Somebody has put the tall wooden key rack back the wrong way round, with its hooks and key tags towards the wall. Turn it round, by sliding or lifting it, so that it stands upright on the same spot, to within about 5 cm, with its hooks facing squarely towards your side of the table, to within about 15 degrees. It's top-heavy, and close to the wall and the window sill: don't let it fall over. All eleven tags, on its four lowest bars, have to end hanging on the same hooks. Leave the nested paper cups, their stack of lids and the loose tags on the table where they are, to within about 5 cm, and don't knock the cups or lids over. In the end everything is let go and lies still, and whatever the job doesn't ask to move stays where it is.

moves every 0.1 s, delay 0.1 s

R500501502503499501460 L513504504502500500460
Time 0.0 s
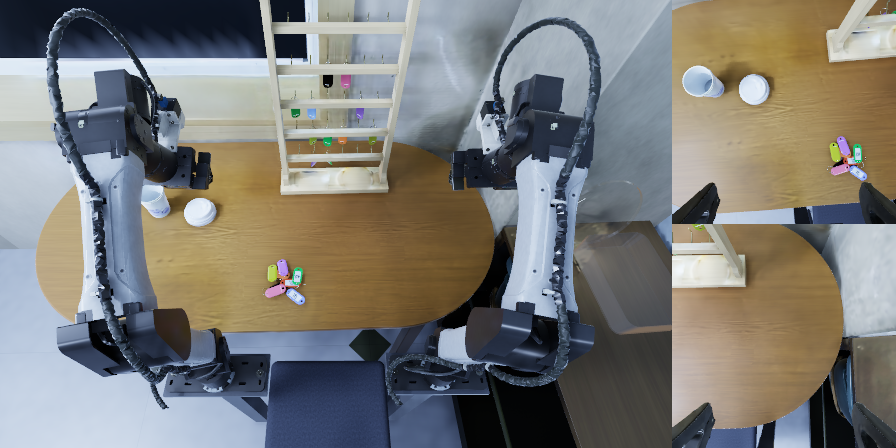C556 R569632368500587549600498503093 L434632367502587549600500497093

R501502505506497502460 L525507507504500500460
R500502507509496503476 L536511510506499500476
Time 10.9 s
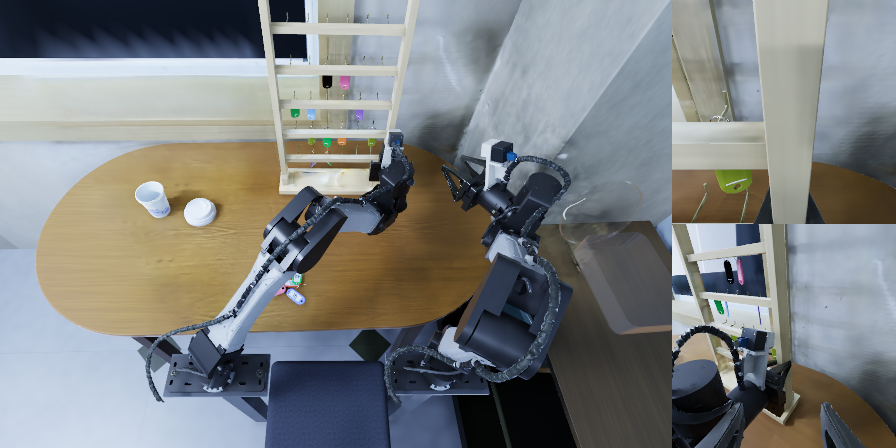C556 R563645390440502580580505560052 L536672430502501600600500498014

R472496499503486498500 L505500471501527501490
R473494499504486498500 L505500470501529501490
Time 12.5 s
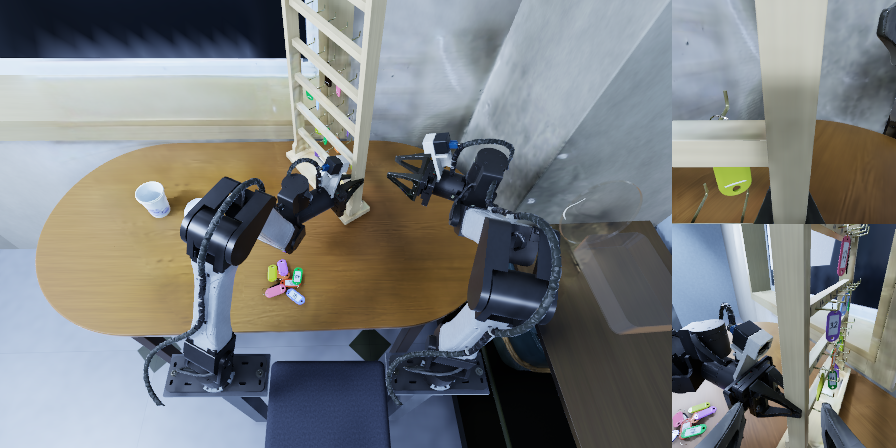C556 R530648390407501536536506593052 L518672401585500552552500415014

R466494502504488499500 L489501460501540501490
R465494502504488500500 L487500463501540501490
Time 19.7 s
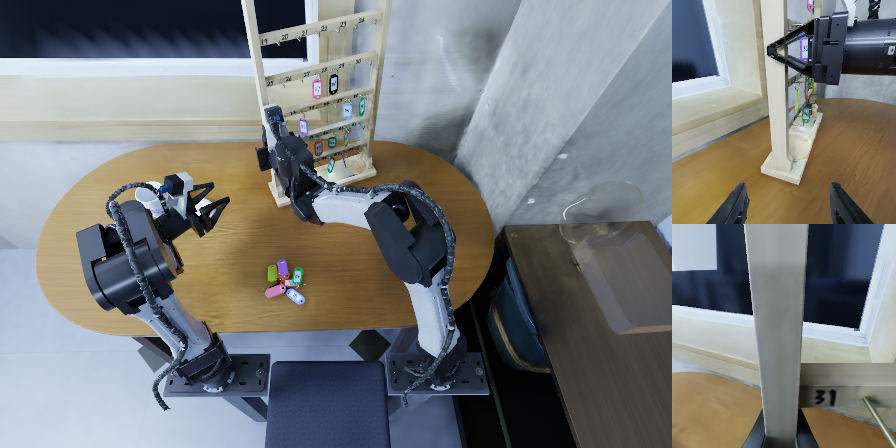C556 R463647420463501593593500537014 L439666385569499572572500431055

R530501522499525501490 L498504500
R529501520499523500490 L499502500
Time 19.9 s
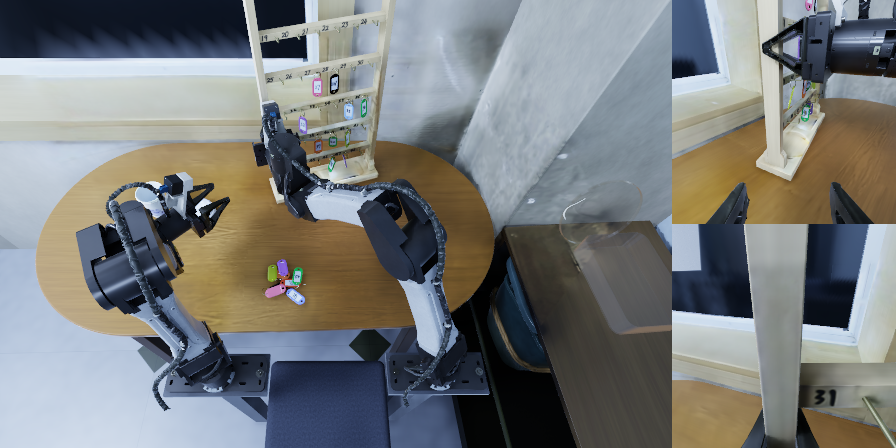C556 R464647422468501595595500532014 L439666385569500573573499431055

R528501520499523501490
R527501519499522500490
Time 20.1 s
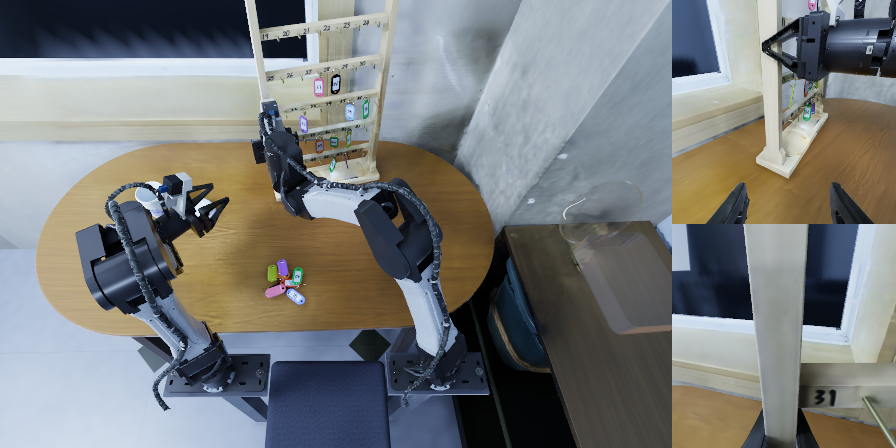C556 R464647424472501596596500528014 L439666385569500573573499431055

R527501517499521500490
R526501517499521500490
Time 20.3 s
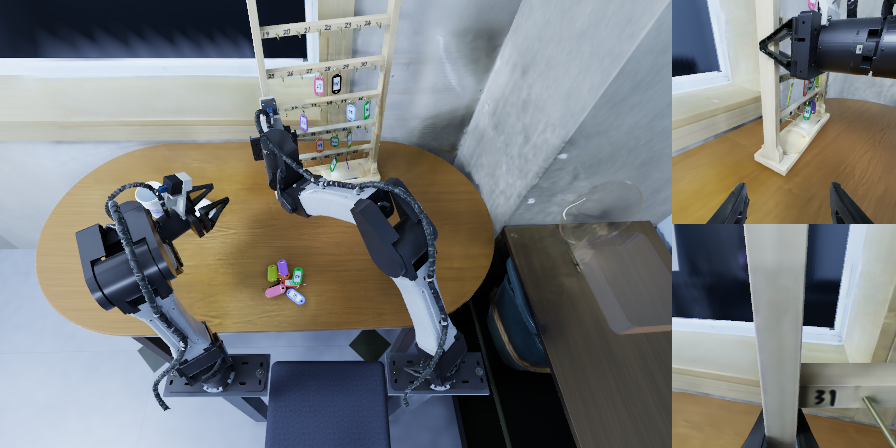C556 R464647426478501597597500522014 L439666385568500573573498432055

R526501513499519501490
R526501510499517500490
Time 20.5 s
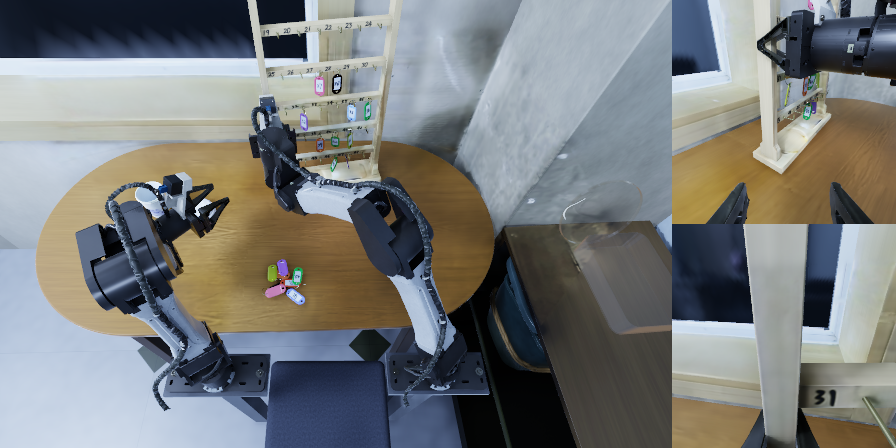C556 R464647428482501598598500518014 L439666385568500573573498432055

R526501507499514500490
R525501507499513500490
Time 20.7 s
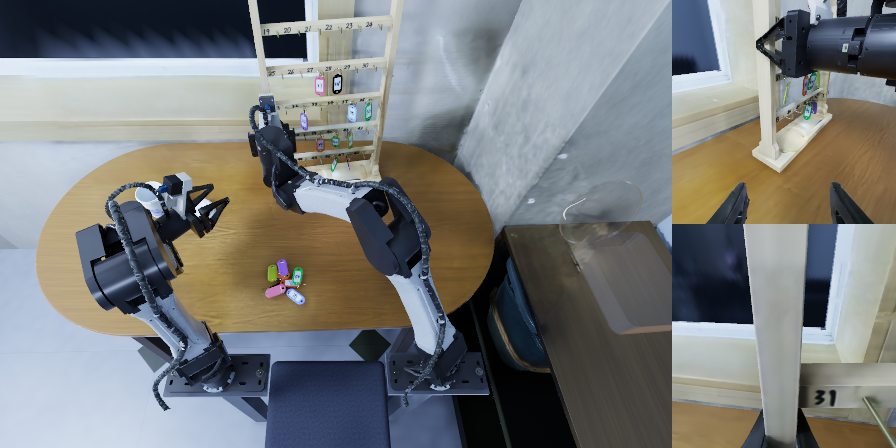C556 R464647428483501598598500517014 L439666385568500573573498432055

R524501506499513500490
R524501506499513500490
R524501506500513500490
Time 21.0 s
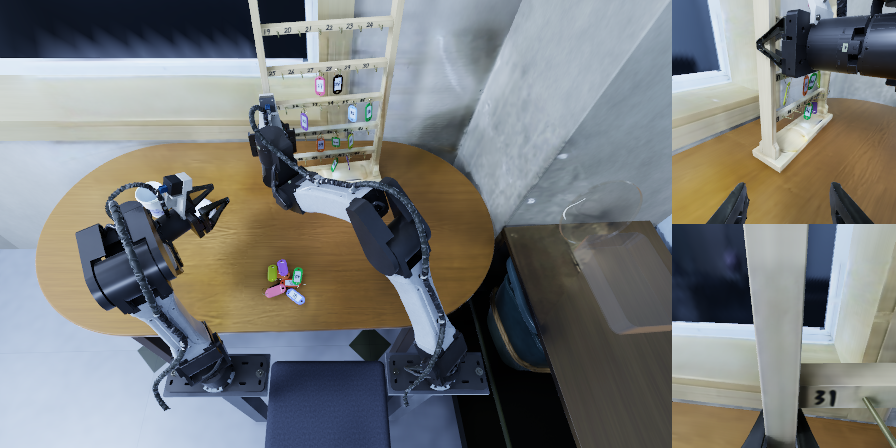C556 R465647428484501599599500516014 L439666385568500573573497432055

R522501506500511500490
R519501505500510500490
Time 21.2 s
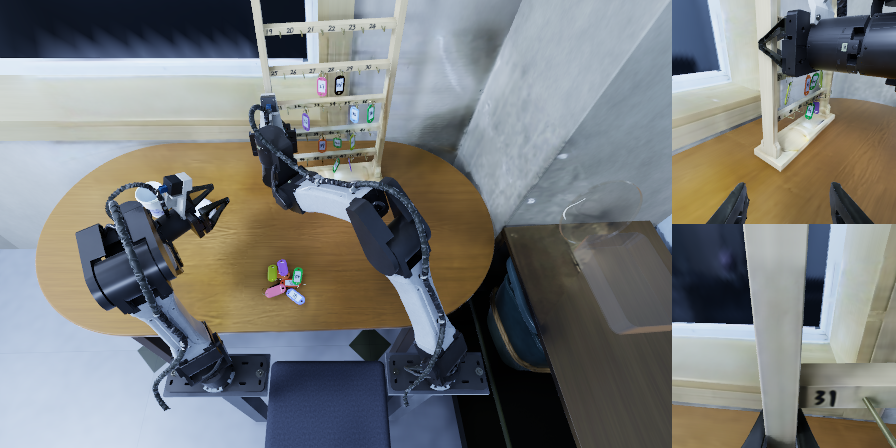C556 R466647428487501599599500513014 L439666385568500573573497432055

R515501504500507500490
R511501503500505500490
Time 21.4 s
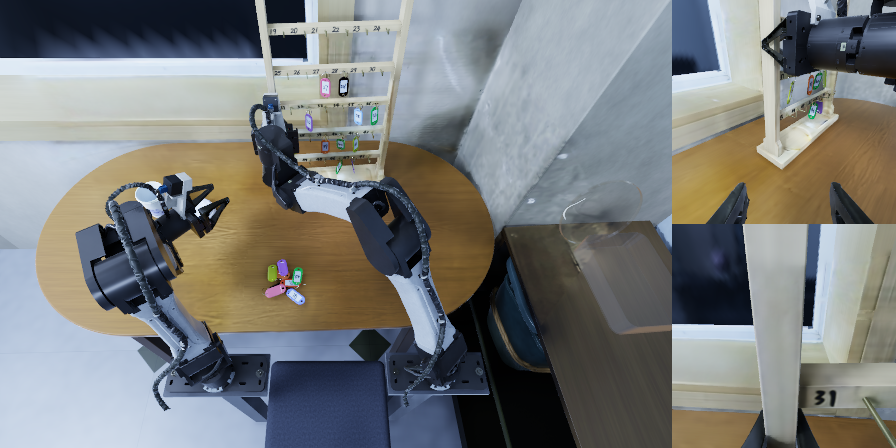C556 R469647429492502600600500508014 L439666385568500573573498432055

R506501502
R502501501
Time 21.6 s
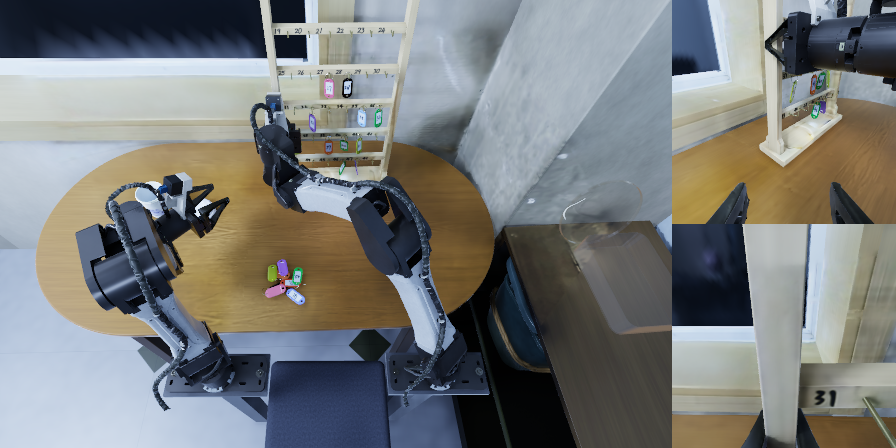C556 R470647429495502600600500505014 L439666385568500573573498432055

hold
R497500499
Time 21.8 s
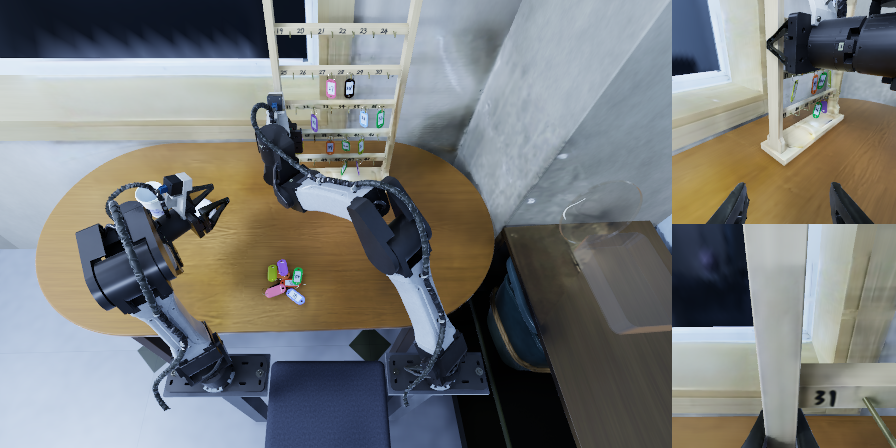C556 R471647429495502600600500505014 L439666385568500573573498432055

R497500499
R497500499
R497501499
R497500499
R498500500
R498500500
R498500499
R498500499
R498500500
R498501500
R498500499
R498500499500499500538
R498501500500499500538
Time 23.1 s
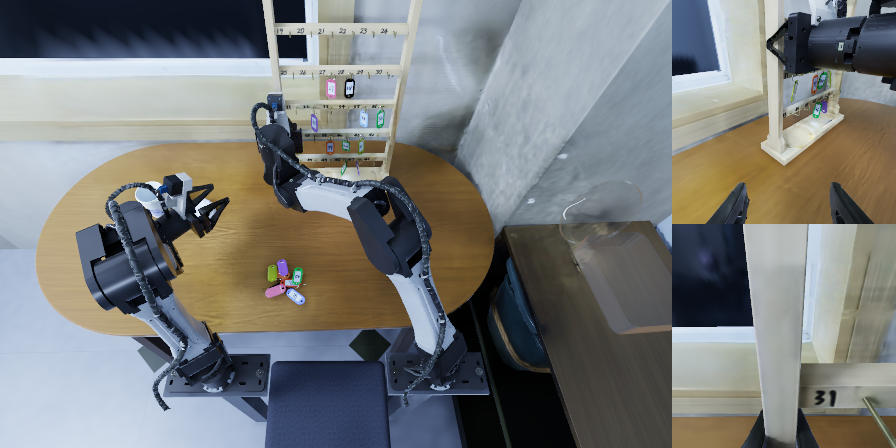C556 R471647429496502600600499504022 L439666385568500573573498432055

R497500499500498500529
R492498497500497501500
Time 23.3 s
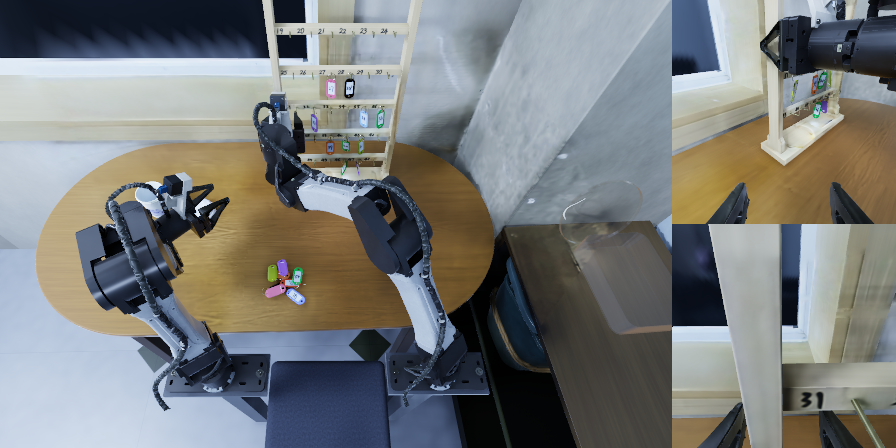C556 R473648431498502600600499502051 L439666385568500573573498432055

R489498495500496501500
R490498496501497501500
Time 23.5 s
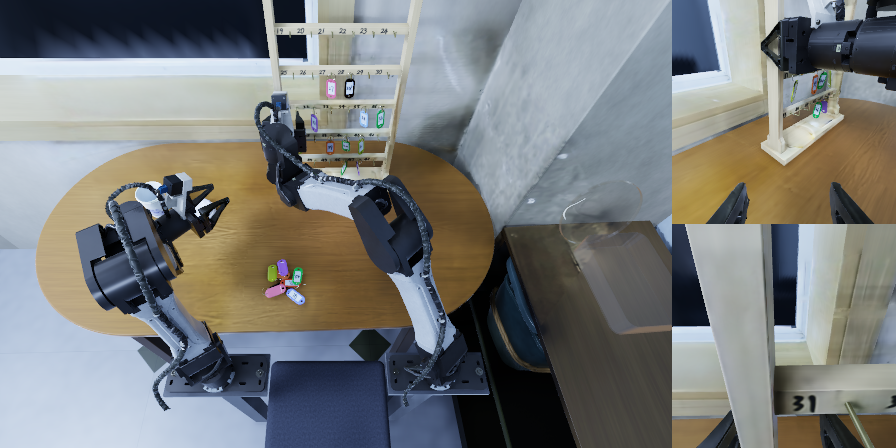C556 R473648431498502600600499502051 L439666385568500573573498432055

R492498497501497501500
R494498486
R496498475
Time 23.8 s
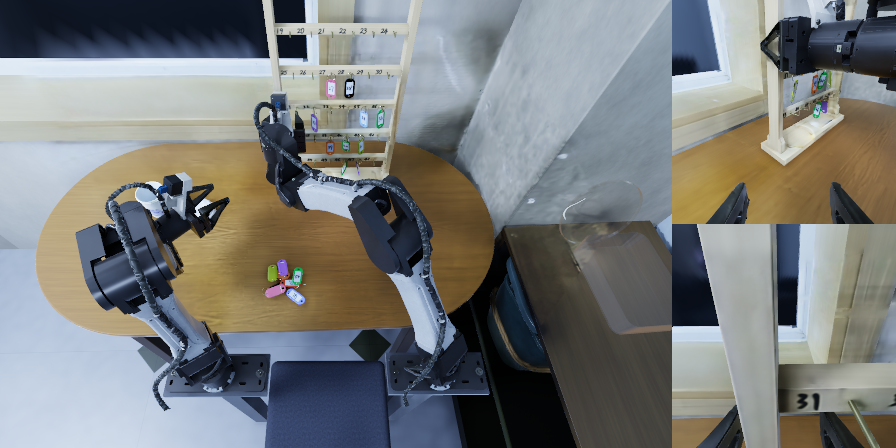C556 R473648430497502600600499503051 L439666385568500573573498432055

R499496463
R502482456503500503500
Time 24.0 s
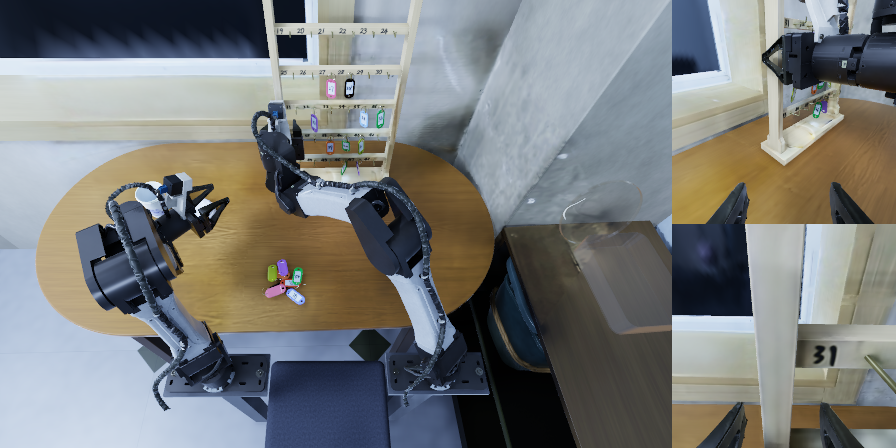C556 R471654425494505600600496506051 L439666385568500573573498432055

R506475466504501505500
R509470469505503506500
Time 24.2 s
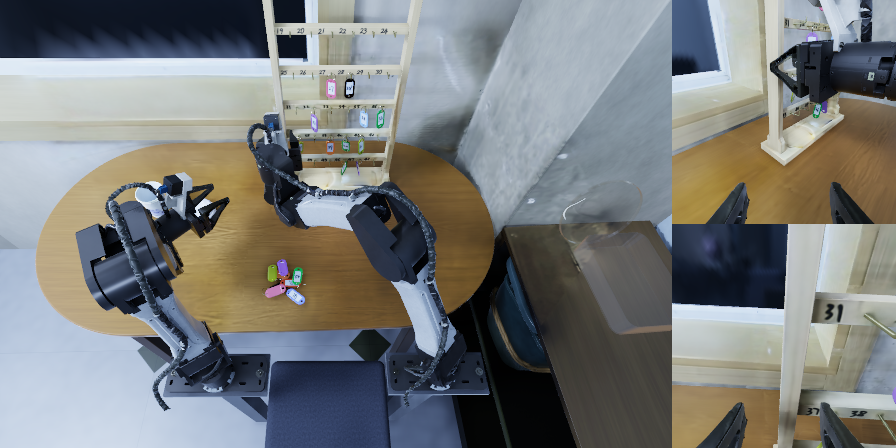C556 R469654417492506599599495509051 L439666385568500573573498432055

R512471472505504506500
R513475472504504505500
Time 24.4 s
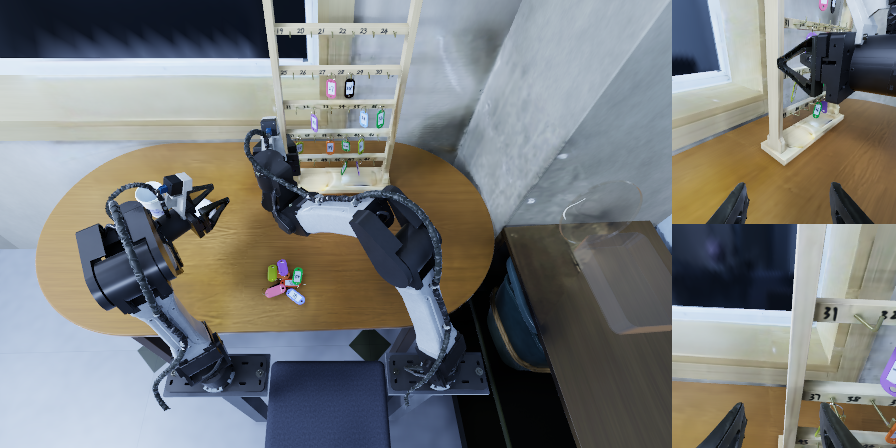C556 R470652413492505600600495508051 L439666385568500573573498432055

R510477479504504505500
R509468477503503505500
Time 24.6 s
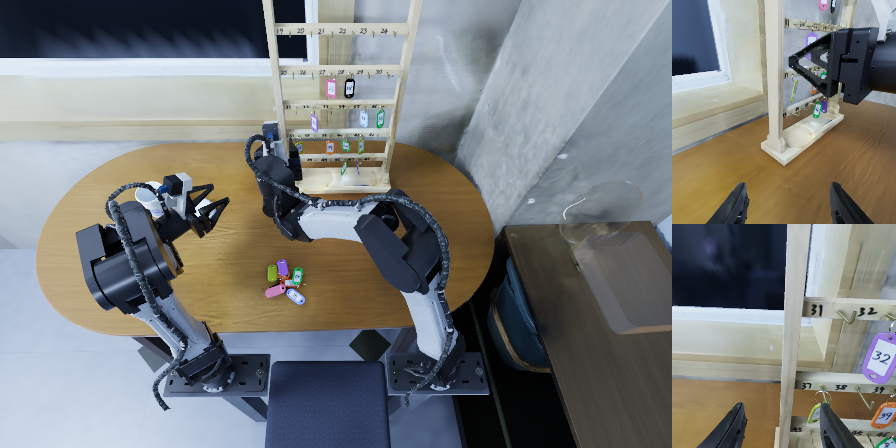C556 R470651409492504600600496508051 L439666385568500573573498432055

R510461472503503505500
R511465477503503504500
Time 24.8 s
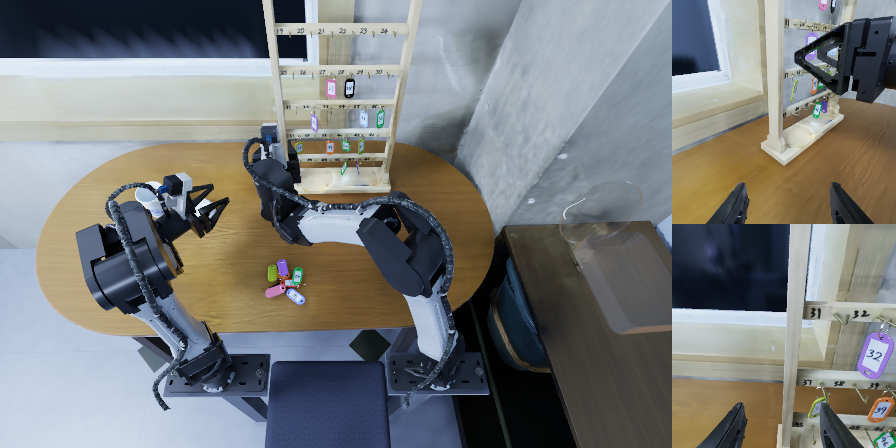C556 R470648406492504600600496508051 L439666385568500573573498432055

R510472485502503504500
R509485495501504502500
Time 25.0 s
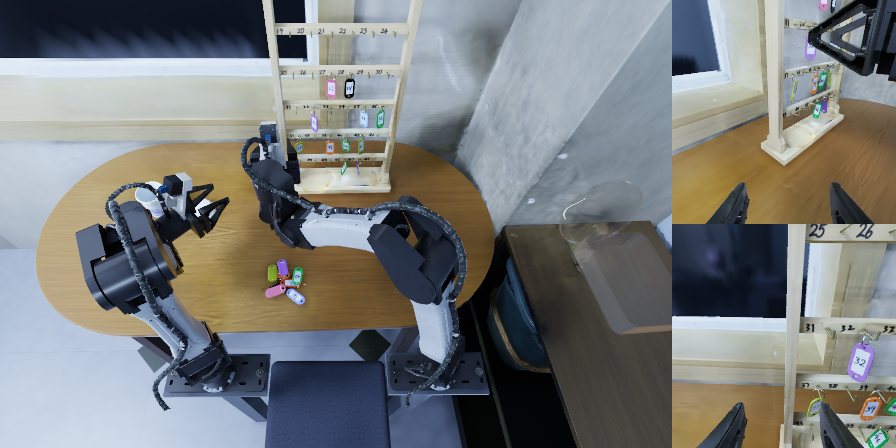C556 R470643403492501600600499508051 L439666385568500573573498432055

R508495499500504500500
R508495500500503500500
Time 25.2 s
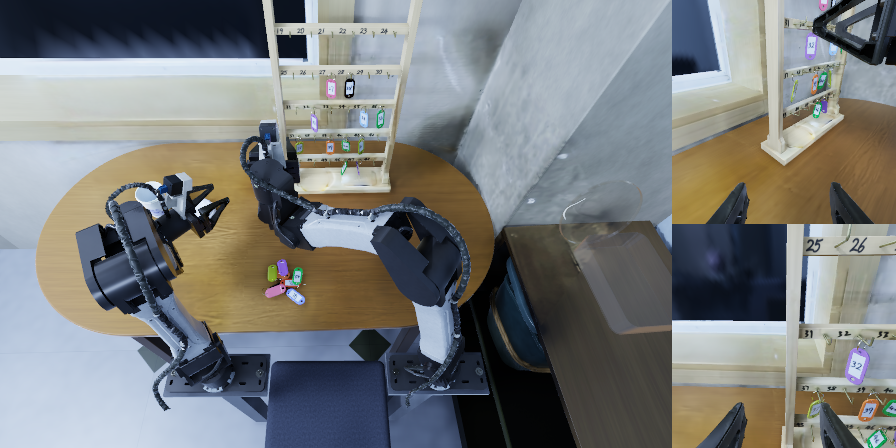C556 R470642402492501600600499508051 L439666385568500573573498432055

R508495501
R506495500
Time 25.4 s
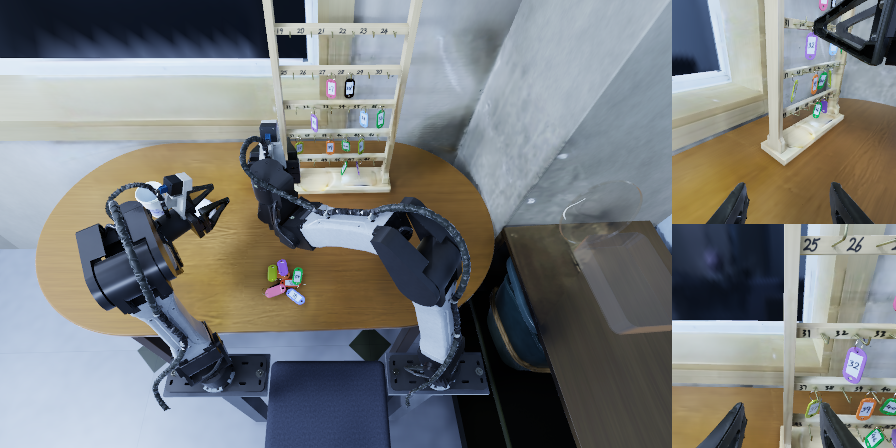C556 R471642402493501600600499507051 L439666385568500573573498432055

R505494499
R504494499
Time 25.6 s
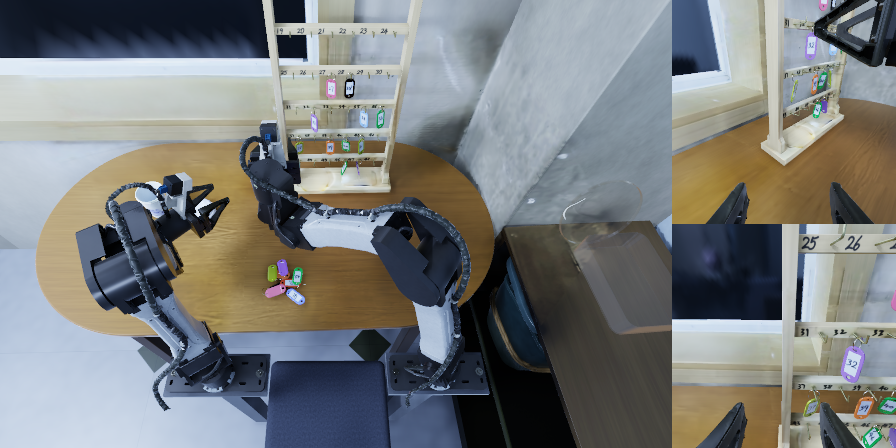C556 R471642402494502600600498506051 L439666385568500573573498432055

R503495499
R502497500
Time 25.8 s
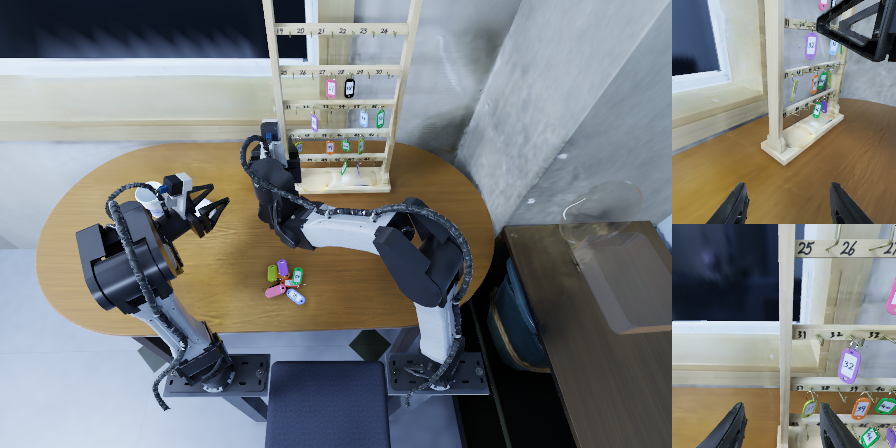C556 R472641402494501600600499506051 L439666385568500573573498432055

hold
hold
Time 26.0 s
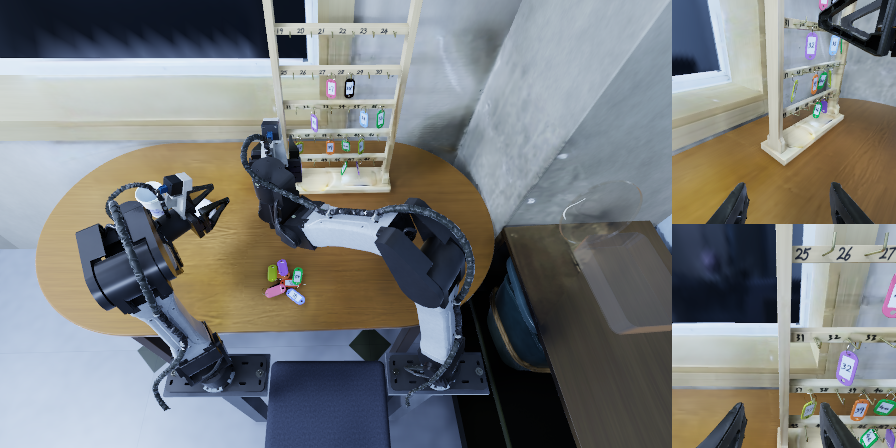C556 R472641402494501600600499506051 L439666385568500573573498432055

hold
hold
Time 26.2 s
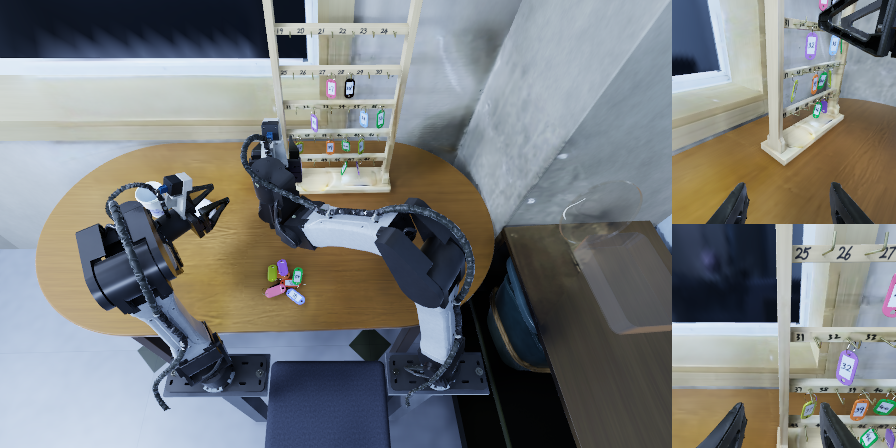C556 R472641402494501600600499506051 L439666385568500573573498432055

hold
hold
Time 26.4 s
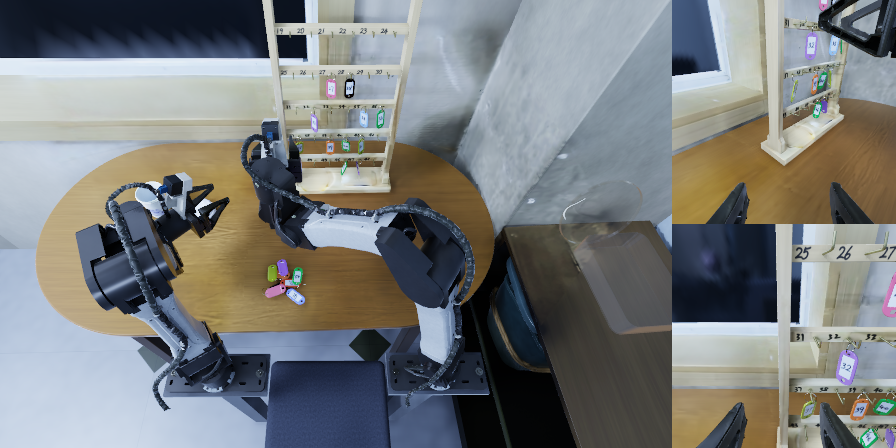C556 R472641402494501600600499506051 L439666385568500573573498432055

hold
hold
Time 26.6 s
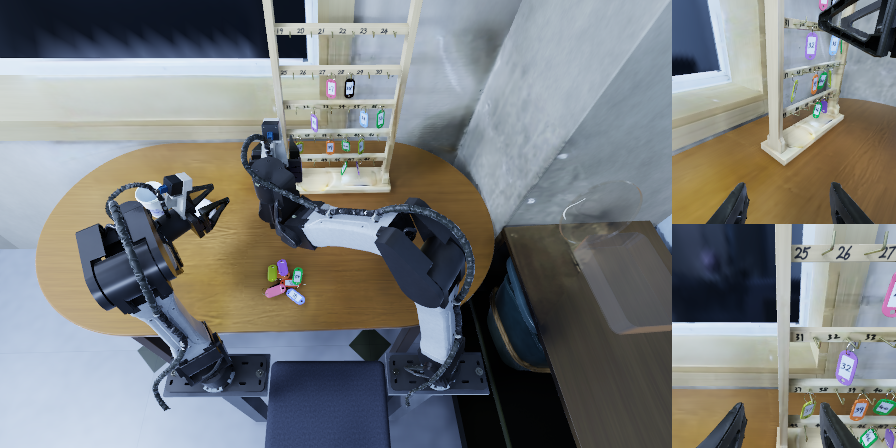C556 R472641402495501600600499505051 L439666385568500573573498432055

hold
hold
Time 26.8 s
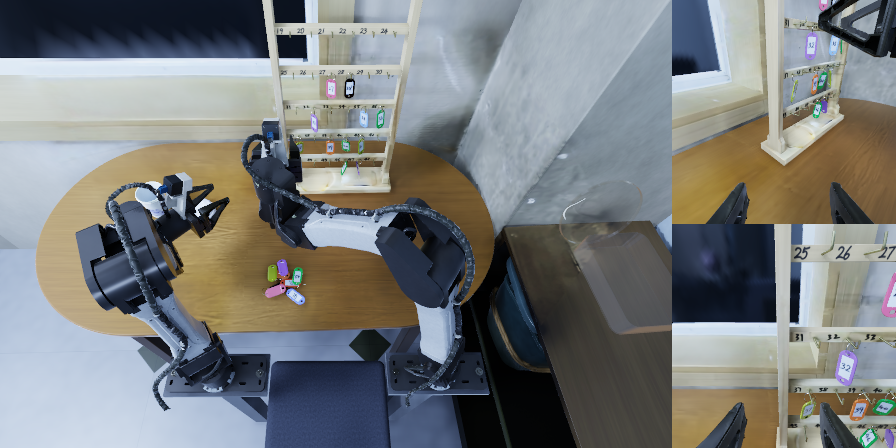C556 R472641402495501600600499505051 L439666385568500573573498432055

hold
hold
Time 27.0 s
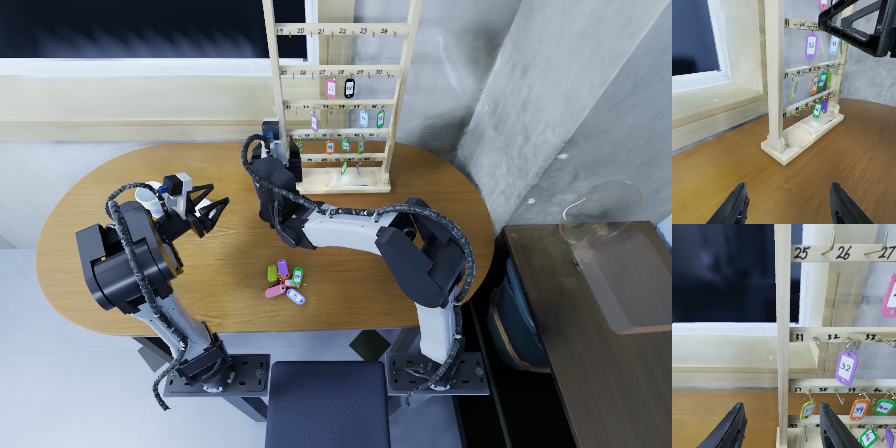C556 R472641402495501600600499505051 L439666385568500573573498432055

hold
hold
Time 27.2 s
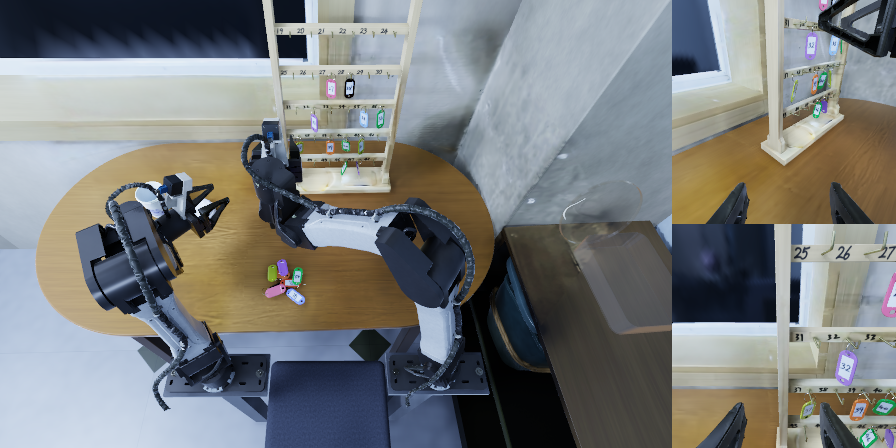C556 R472641402495501600600499505051 L439666385568500573573498432055

done
